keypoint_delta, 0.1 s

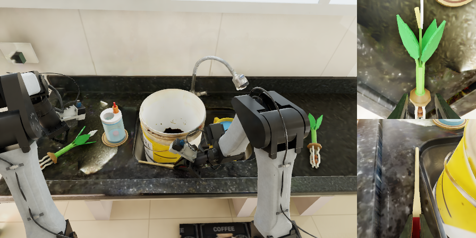R 20 687 437, -78 61 13, 17 1 99, 10. L -390 614 495, 4 100 4, 71 0 -70, 37. Camera 702, 3 71 70, 100 -4 0

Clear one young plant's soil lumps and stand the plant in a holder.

R500500500502500510498500490 L501510501503500498497500505
